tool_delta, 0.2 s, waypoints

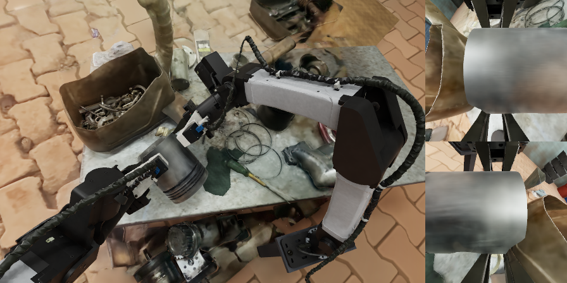R -30 501 281, -71 59 -38, -69 -50 52, 21. L -103 505 193, 23 56 80, 68 50 -54, 21. Camera 623, 11 87 48, 99 -13 0

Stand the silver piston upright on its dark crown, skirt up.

R521521479479504471479 L523479483527501524479
